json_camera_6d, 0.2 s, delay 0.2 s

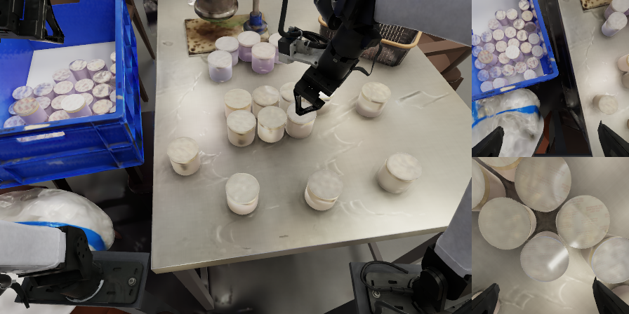R 162 -128 631, -20 42 88, 60 -66 45, 91. L -309 -179 431, 4 6 100, 100 5 -4, 92. Camera 565, -3 -55 -83
{"right": {"position": [0.162, -0.128, 0.631], "rotation": [-0.773, -0.621, 0.126, 0.602, -0.658, 0.451], "gripper": 0.091}, "left": {"position": [-0.309, -0.179, 0.431], "rotation": [0.047, -0.997, 0.055, 0.998, 0.045, -0.039], "gripper": 0.092}}

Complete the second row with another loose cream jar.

{"right": {"position": [0.165, -0.137, 0.625], "rotation": [-0.772, -0.627, 0.102, 0.601, -0.668, 0.439], "gripper": 0.091}, "left": {"position": [-0.309, -0.179, 0.431], "rotation": [0.048, -0.997, 0.054, 0.998, 0.045, -0.039], "gripper": 0.092}}
